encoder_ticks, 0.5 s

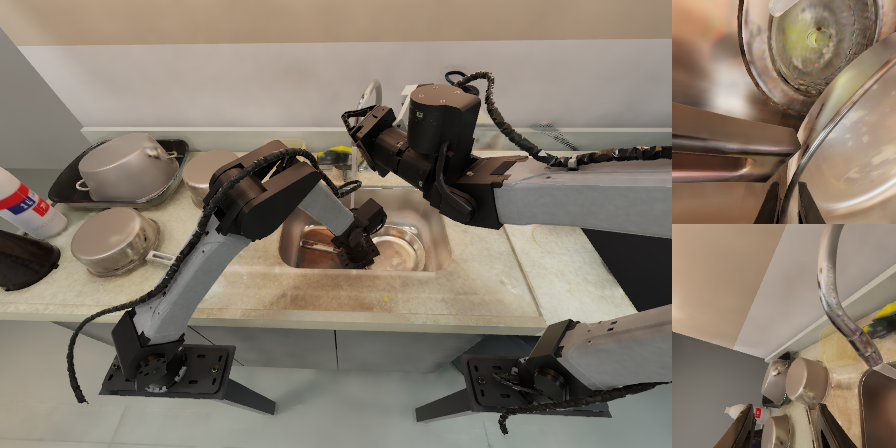R joints 45 82 48 25 9 64, 344 -7 439, 80 58 -14, 17 -44 -88, 45. L joints -48 145 83 -12 7 -73, 300 -50 26, 8 -28 -96, 41 -87 29, 14. Camera -83 1 712, 61 4 -79, 4 -100 -2
2556,2981,2599,2338,2150,2777,45,1504,3703,2993,1907,2129,1212,14

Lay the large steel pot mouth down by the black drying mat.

2556,2981,2599,2338,2150,2777,44,1504,3705,2997,1904,2123,1213,0
